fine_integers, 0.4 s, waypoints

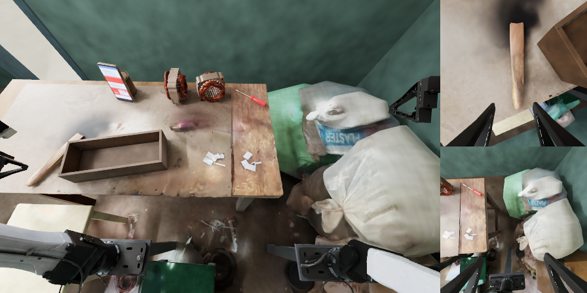R 272 -360 310, 49 -2 -87, -3 -100 1, 95. L 232 612 88, 31 -13 -94, -43 -90 -1, 60. Camera 53 9 563, 46 1 -89, 2 -100 0
27186,-36035,30965,30208,-354,7979,9460,23212,61240,8770,29590,-6694,5182,6042

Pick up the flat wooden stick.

27186,-36034,30965,30209,-354,7979,9460,22144,60931,4425,29363,-6585,5112,5970
